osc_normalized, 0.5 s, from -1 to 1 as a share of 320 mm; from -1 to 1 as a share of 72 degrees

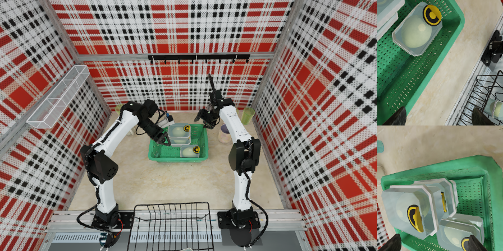R 458 -133 201, 26 51 -82, -21 -80 -57, 69. L 309 49 227, -18 -58 -80, -69 -50 52, 70. Camera -123 -72 866, 65 1 -76, 0 -100 -1

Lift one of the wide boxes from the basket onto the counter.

[-0.001, 0.099, -0.014, 0.033, -0.014, 0.055, -0.46, 0.341, 0.012, -0.015, -0.060, 0.110, 0.429, -0.45]
